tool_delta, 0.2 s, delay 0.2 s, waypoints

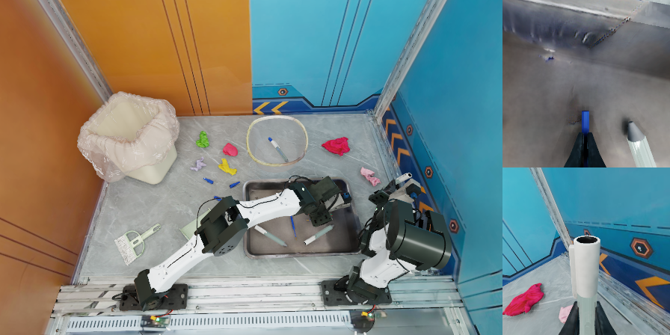R 449 774 432, 50 5 86, 82 30 -49, 14. L 240 895 377, 49 86 11, 23 0 -97, 5. Camera 912, -2 84 55, 100 2 0

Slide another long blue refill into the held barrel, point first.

R505495500501503500486 L517488462502506499495
